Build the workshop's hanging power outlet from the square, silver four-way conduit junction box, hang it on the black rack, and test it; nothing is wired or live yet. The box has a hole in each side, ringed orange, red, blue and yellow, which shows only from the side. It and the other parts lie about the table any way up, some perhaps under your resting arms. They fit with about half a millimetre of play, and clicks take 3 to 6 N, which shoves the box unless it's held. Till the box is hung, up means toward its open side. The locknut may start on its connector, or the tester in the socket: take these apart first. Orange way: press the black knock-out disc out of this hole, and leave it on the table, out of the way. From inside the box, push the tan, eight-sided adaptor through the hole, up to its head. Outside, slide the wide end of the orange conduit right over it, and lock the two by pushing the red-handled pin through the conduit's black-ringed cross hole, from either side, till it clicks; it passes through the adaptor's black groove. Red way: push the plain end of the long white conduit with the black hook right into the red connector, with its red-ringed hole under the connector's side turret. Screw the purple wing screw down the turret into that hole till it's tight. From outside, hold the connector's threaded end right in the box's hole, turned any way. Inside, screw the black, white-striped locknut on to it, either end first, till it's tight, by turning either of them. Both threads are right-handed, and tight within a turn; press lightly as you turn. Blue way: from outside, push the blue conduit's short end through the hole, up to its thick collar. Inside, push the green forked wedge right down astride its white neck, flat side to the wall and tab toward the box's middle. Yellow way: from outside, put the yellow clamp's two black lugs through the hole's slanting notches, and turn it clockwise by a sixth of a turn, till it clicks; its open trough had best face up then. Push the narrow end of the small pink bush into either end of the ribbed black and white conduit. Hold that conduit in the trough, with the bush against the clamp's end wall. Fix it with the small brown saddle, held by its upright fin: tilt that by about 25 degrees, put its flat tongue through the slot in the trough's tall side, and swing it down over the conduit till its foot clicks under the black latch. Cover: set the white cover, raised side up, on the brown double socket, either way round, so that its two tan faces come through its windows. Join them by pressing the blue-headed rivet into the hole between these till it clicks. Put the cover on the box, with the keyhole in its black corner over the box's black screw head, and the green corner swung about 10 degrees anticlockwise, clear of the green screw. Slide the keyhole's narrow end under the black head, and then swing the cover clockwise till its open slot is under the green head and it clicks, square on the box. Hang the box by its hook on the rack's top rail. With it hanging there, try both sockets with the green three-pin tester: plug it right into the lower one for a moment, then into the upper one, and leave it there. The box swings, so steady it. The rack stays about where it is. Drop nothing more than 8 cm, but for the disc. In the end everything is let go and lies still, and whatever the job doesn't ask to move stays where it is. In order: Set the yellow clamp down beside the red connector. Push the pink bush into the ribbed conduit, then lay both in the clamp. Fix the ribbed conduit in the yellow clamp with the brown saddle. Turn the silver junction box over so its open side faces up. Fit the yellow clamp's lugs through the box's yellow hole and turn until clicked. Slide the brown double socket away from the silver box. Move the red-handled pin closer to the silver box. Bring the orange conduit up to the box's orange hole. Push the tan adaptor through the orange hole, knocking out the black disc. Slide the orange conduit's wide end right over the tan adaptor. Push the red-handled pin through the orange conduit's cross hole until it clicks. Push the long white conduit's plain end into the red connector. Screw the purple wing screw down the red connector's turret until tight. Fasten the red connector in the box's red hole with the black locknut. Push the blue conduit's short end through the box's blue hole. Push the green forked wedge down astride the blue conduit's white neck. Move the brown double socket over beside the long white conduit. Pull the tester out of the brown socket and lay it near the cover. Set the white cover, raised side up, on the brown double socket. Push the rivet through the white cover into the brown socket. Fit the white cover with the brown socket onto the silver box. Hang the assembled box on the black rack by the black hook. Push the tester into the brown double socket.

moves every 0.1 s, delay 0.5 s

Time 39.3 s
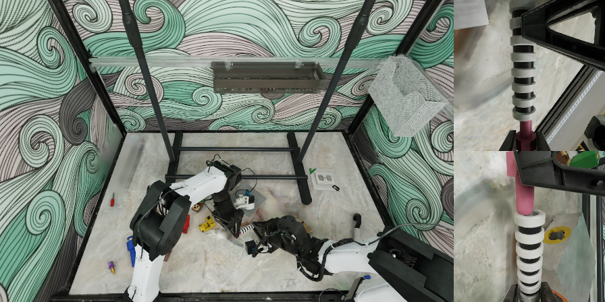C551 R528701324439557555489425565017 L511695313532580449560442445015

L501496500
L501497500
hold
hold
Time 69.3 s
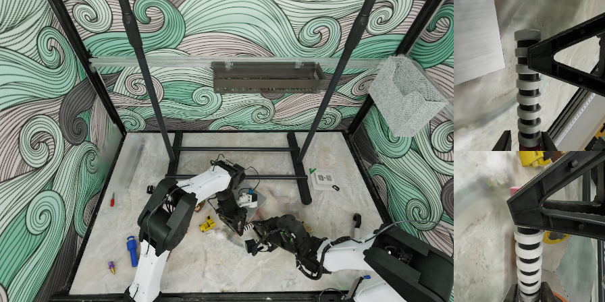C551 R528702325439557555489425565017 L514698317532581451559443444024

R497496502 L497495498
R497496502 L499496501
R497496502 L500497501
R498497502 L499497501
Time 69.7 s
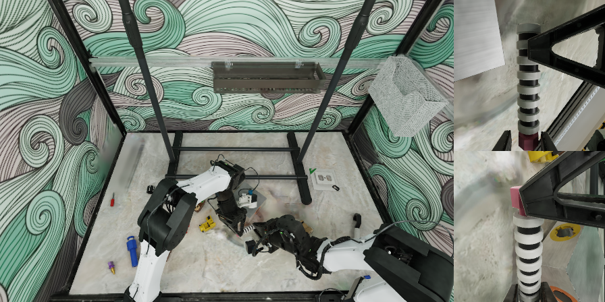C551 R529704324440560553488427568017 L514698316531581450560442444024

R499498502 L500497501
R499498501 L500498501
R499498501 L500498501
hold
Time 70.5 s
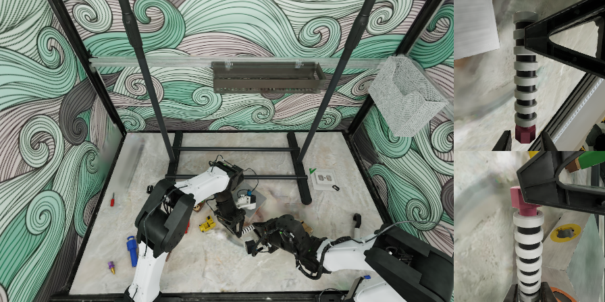C551 R528703324440560553487427568017 L513697315531581450560442444024

L501499500500500500476
L501500500500499500486
L501500500500499500486
L501500501500500500486
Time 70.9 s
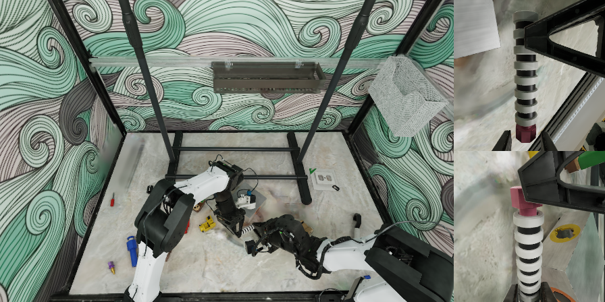C551 R528703324440560553487427567017 L513697315531581450560442444024

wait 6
R499499500501499501490 L504500501
R497498499 L507501503501501499490
R496498498500498502490 L509502505
R495499496 L511504506501501498490
R495500495499497502490 L511505506501501497490
R495501494499497501490 L512506505501501496490
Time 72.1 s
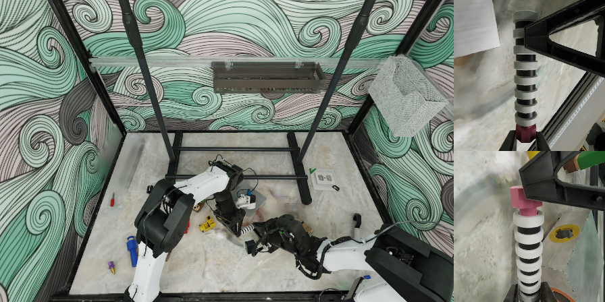C551 R528703324440560553487427567017 L512697315531581450560442444015

R494501493498496501490 L512507505501501496490
R493500493498496502490 L513507505501501495490
R492500493498496502490 L513507506501501495490
R492499493498495502490 L514507506502501495490
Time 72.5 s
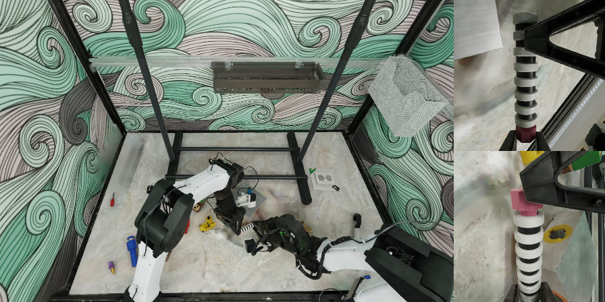C551 R528702325440558555489425565017 L512696316530582451560444443015

R494501494498497502490 L511507504501501496490
R497502495498498501490 L509507503500501497490
R498503496 L507507502
R500504496498499500490 L505506500499501498490
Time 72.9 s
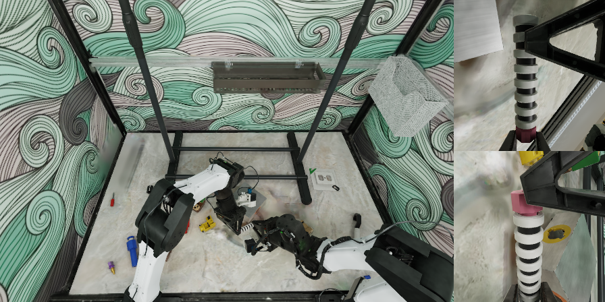C551 R528701325440557555489425565017 L513695316530582451560444443015

R502506497498499499490 L503506498498501499490
R503506497498500499490 L502506497
R503506497 L502506497
R503506497 L502506497
R503506497 L502506497
R503506497 L502506497
R502506497 L502506497
R502506497 L502506497
R502506497 L502505498
R502505497 L501505498
R501504498 L500503499
R500502499 L499502499
hold
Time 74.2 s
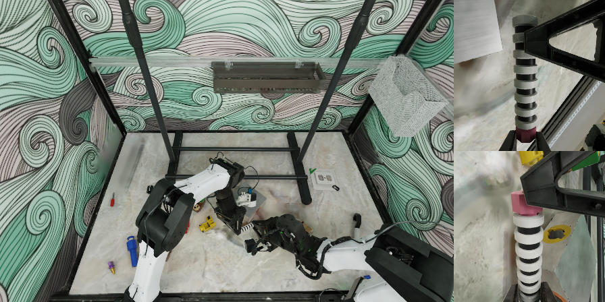C551 R528702325440557555489425565017 L513696316530581450560443443015

hold
hold
hold
L499500500500500501524
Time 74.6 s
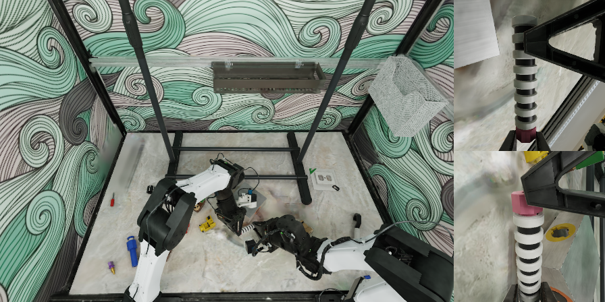C551 R528702324440558555488426566017 L513697316531580449559442444015

L499500500500500501524
L499500500500500501519
hold
hold
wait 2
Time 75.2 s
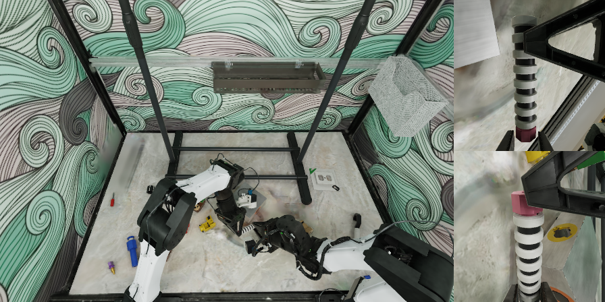C551 R528703324440559555488426566017 L513697316531580449559442444019

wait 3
L497494505
L495488509
L490480515500499501500
L486474520501498500500
R497488500499499498490 L475479523500493500500
R495476500498498497490 L466488523499490500500
R492462501496498495490 L460494522499487500500
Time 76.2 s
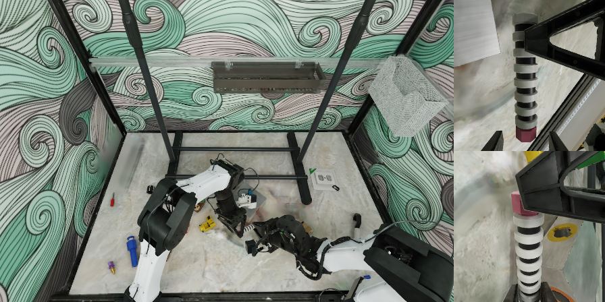C551 R528703324440559555489426567017 L513697315530580448559442444038

R492457500495498493490 L458494522500487500500
R496469496492498490490 L463493519501488500500
R499479493489498485490 L465490520503488499500
R501482492487498483490 L466489520504488499500
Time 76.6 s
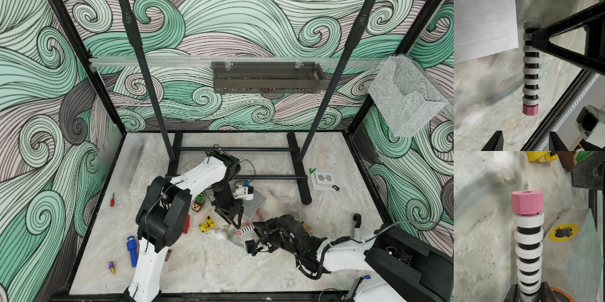C551 R528702324441560554488427567017 L509691322532580450562442447038

R500478493487498483490 L465488520504488498500
R498477495487498482490 L463488523505487498500
R497483495485497479490 L462488523505487499500
R499492494484498478490 L466488520504488499500
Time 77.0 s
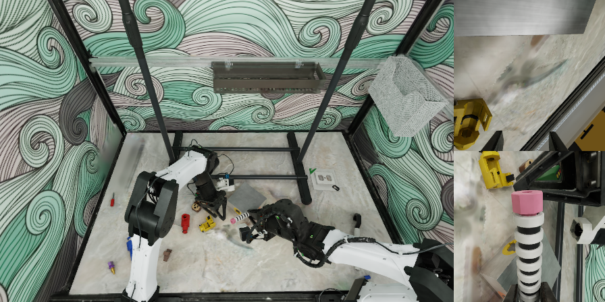C551 R522684328440559553487427567017 L497693329538579453570442459038

R501499493484498478490 L466488521504488499500
R502504492483498477490 L465488523505487499500
R502506492485497479490 L467488523505488499500
R499512494484497478490 L469489522504489499500
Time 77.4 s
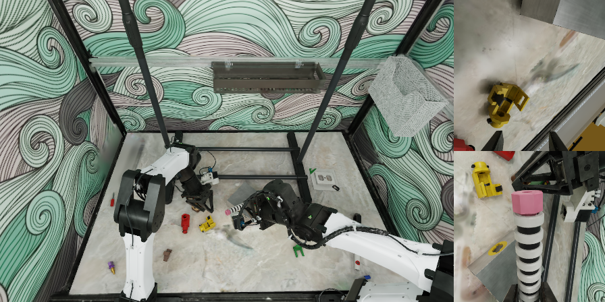C551 R518670330445569547479434572017 L485693335544579459576442470038

R498518494483497476490 L473490520503490499500
R493530496481496474490 L483492514502494499500
R493541496480496473490 L490495507501496500500
R499550493481496474490 L496497503
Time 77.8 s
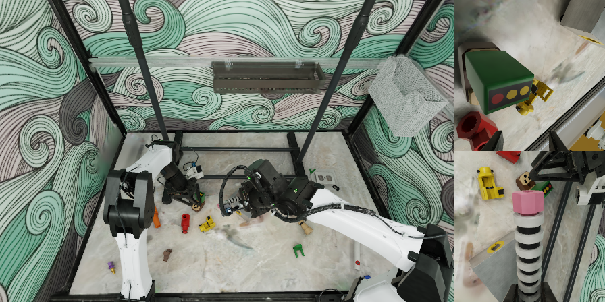C551 R512664333455581537469447579016 L474692341550580466579442481038

R503551490483496477490 L498496502
R506546489485497480490 L498496502
R505540490488497484490 L498496502
R504535491490497487490 L498496502
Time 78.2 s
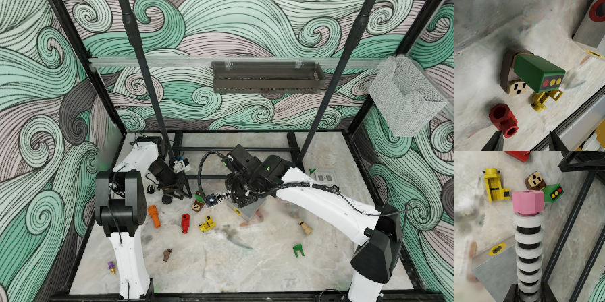C551 R505667337469592525459463584016 L466690347553581474581443487038

R506532490491497488490 L499497502
R505527491492497490490 L500497501
R505523490493497491490 L500498501
R506519490494497492490
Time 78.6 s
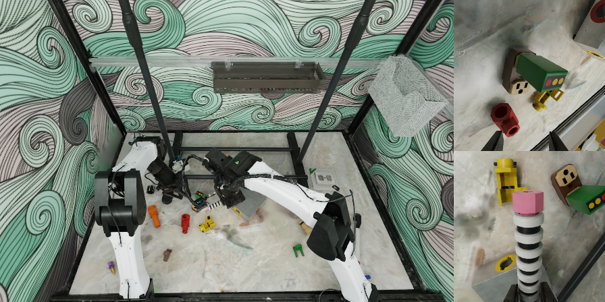C551 R501682338486598512453483587016 L466690347553581474581443487038

R507517489495497493490 L500498501
R507515490496497494490
R507516490496498494490
R507519490496498494490
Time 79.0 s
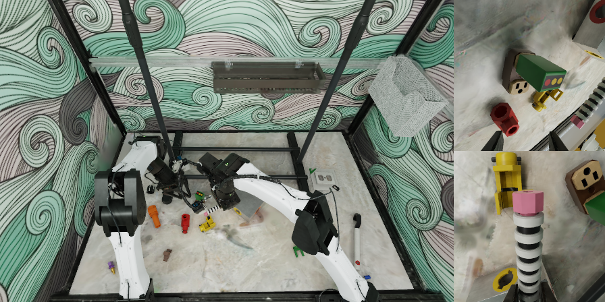C551 R500690339492600506451491587016 L466690347553581474581443487038

R508521490495498494490
R508520490495498493490
R508516490496498494490
R508514490496498494490
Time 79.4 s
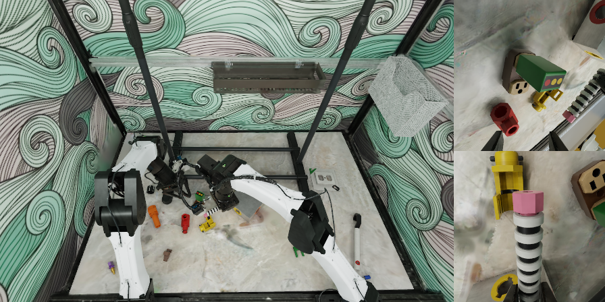C551 R499693339494600505451492587016 L466690347553581474581443487038

R508512491496498494490
R508510490496498494490
R508510490496498494490
R507509491496498495490
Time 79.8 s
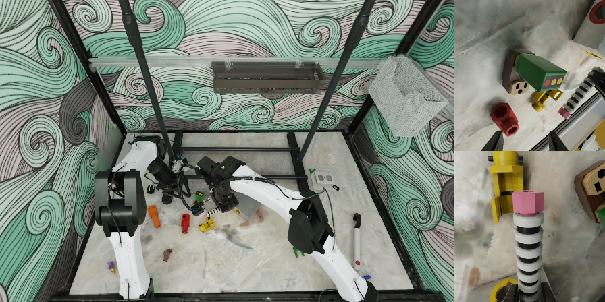C551 R499695339494600505451493587016 L466690347553581474581443487038

R507506493497499496490
R506504496498499497490
R504502498
R502501499
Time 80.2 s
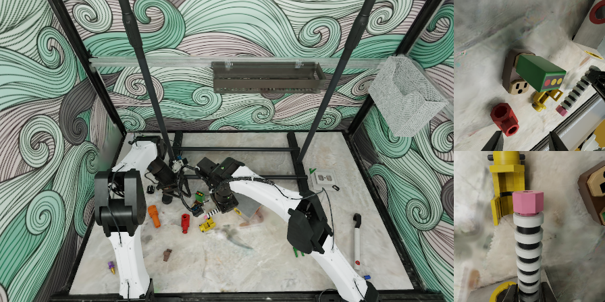C551 R499696338495600504450494587016 L466690347553581474581443487038

hold
hold
hold
hold
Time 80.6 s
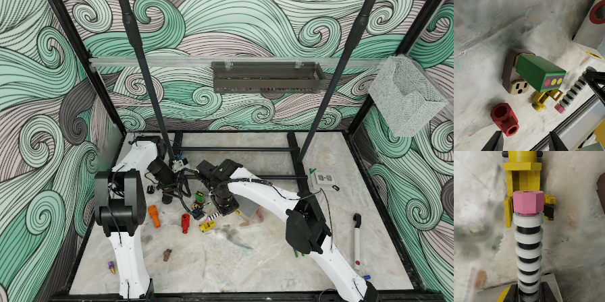C551 R501698336499600502449498586016 L466690347553581474581443487038

hold
R498506500500501501490
R496511499
R495516498
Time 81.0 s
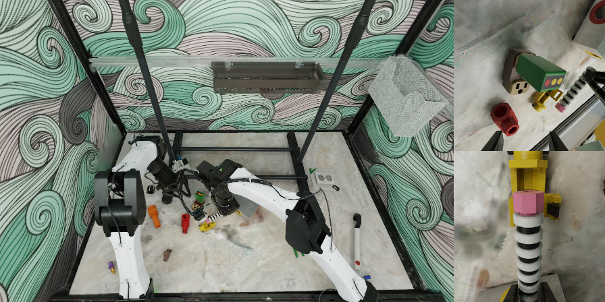C551 R501698336500600501449499586016 L466690347553581474581443487038

R494516499
R494513500
R494511501501501503490
R494510501501501503490
R494508501
R491503500501501503490
R489501498
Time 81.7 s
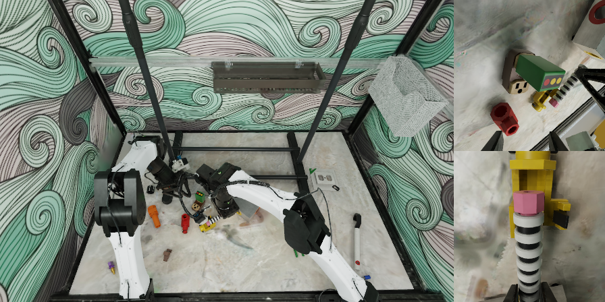C551 R501702335501600500448500585016 L466690347553581474581443487038

R491501497
R492500498
R493500499
R494500500
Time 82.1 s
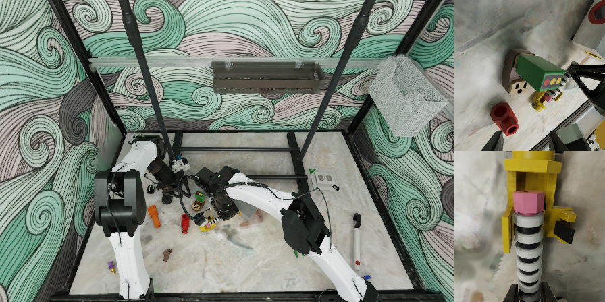C551 R501706335500600500448500585016 L466690347553581474581443487038

R494500500
R494500500
R494500500
R495500501
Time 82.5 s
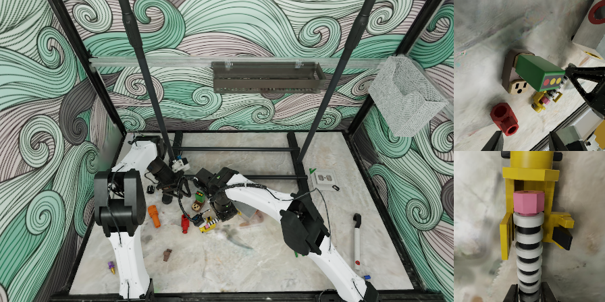C551 R500706334500600501448499585016 L466690347553581474581443487038

R496500501
R498499501
hold
hold
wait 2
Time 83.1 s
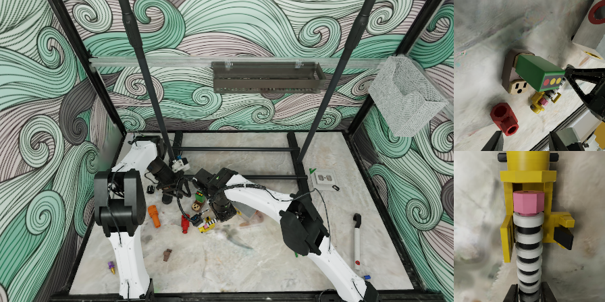C551 R499706334499600501449499586016 L466690347553581474581443487038

R500498501500499499490
R500498501501499498490
R500498499
R501499496
R501499496
R500500497
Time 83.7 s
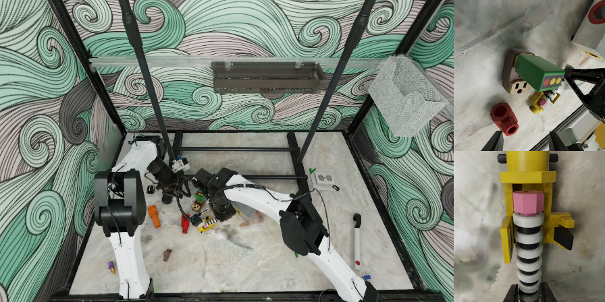C551 R498706334498600501449498586016 L466690347553581474581443487038

hold
R502500500
R503500501
R503499501
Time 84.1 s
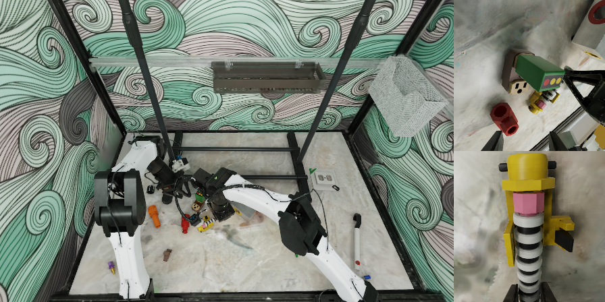C551 R497706334498600501448498585016 L466690347553581474581443487038

R503499501
R503499501
R503499501
R502500500
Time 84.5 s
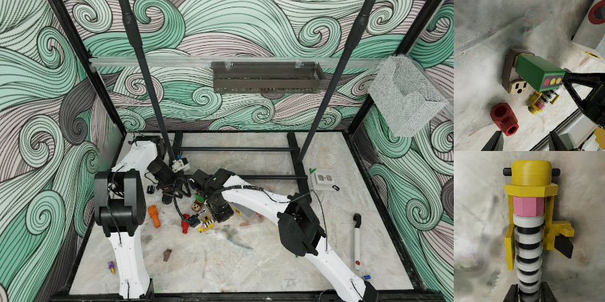C551 R496706334498600501448498585016 L466690347553581474581443487038

hold
hold
hold
hold
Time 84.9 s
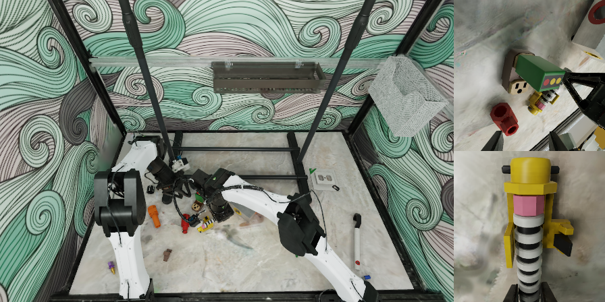C551 R496706334499600501448498585016 L466690347553581474581443487038

R499501499
hold
R498501498
R498501498500501500490
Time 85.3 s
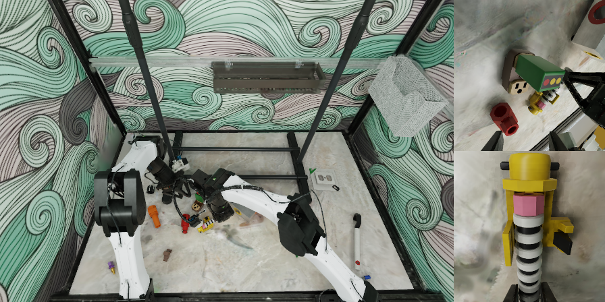C551 R497706334500600502448498585016 L466690347553581474581443487038

R498503499
R498504500
R499503500
R498502501
R498501501
R498501501
R498501501
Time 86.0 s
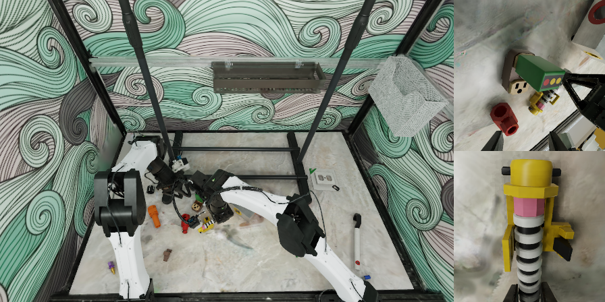C551 R497707333500600501448499586016 L466690347553581474581443487038

R498501501
R498501501
hold
hold
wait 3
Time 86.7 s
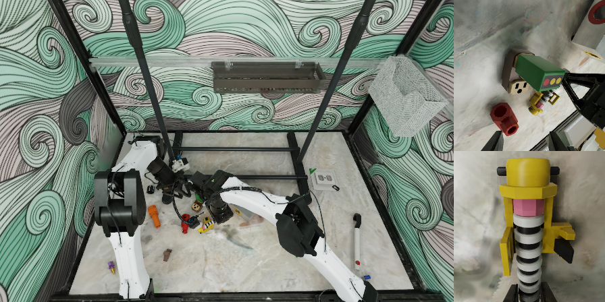C551 R496707333500600501449499586016 L466690347553581474581443487038

hold
R501501500500500500525
R501501500500500500525
R502501499499500500520
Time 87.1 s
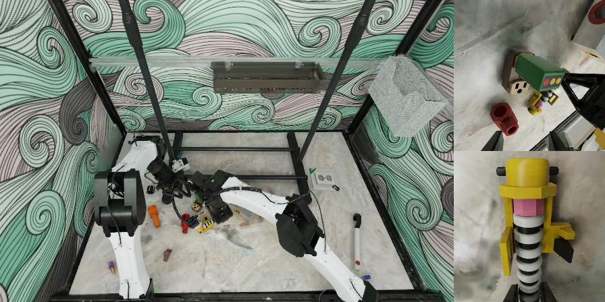C551 R496707333500600502449498586016 L466690347553581474581443487038

R502500499
hold
hold
hold
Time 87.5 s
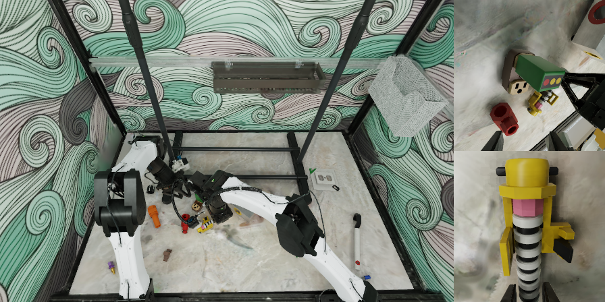C551 R496707333499600502449498586030 L466690347553581474581443487038

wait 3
R501491499
R501483499
R500473499
R497464501
R498471500 L494491492502500500500
R500483499 L489483485504501501500
